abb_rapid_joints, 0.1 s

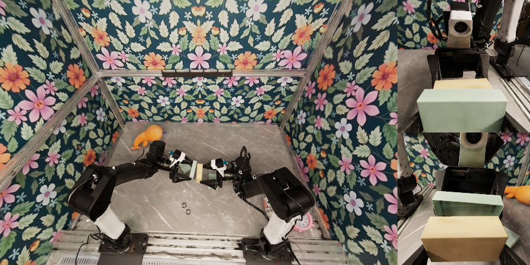R joints 22 100 29 65 -65 -5, 261 -34 156, 4 100 -5, 100 -4 -2, 75. L joints -22 97 47 14 75 30, 269 23 172, -15 -97 -16, -99 14 7, 81. Camera -103 -46 853, 67 5 -74, 4 -100 -3
T_ROB_R: MoveAbsJ [22.2,100.5,28.9,64.9,-65.5,-4.9], vmax, fine, tool0;
T_ROB_R: g_MoveTo 75.0;
T_ROB_L: MoveAbsJ [-22.2,96.8,47.3,14.1,74.7,30.3], vmax, fine, tool0;
T_ROB_L: g_MoveTo 81.4;

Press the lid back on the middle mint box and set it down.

T_ROB_R: g_MoveTo 72.4;
T_ROB_L: MoveAbsJ [-23.4,97.9,47.7,15.9,72.6,30.1], vmax, fine, tool0;
T_ROB_L: g_MoveTo 78.9;
